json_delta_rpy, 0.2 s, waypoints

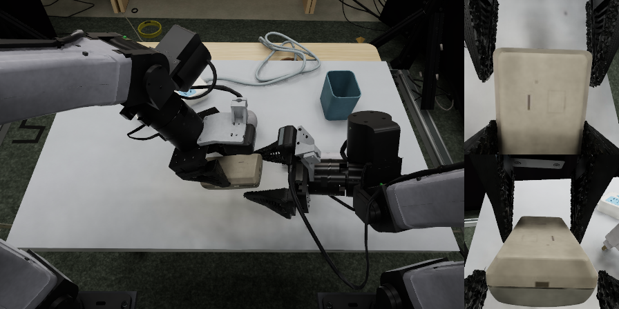R 207 -46 94, 18 95 -26, 98 -18 2, 78. L 216 4 102, -12 -57 -82, -98 18 2, 57. Camera -70 -5 567, 56 0 -83, 0 -100 1

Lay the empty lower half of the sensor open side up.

{"right": {"position": {"x": 0.0, "y": -0.1, "z": -1.2}, "rotation": {"roll": -0.1, "pitch": 0.2, "yaw": 0.1}, "grip": 0.40}, "left": {"grip": 0.17}}
